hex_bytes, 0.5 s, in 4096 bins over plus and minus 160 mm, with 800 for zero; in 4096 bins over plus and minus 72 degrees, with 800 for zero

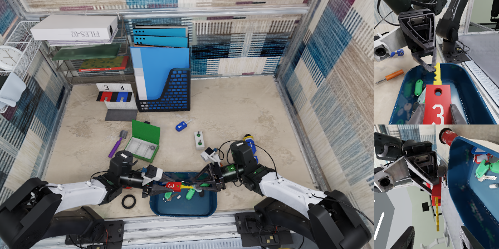R 33 751 264, -95 21 -23, 22 97 -4, 55. L -61 765 260, 97 19 -12, -13 0 -99, 30. Camera 889, 0 83 56, 100 0 0

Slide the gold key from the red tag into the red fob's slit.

7DB7DE8E47C880781AB708008008008057FE7FFFFF
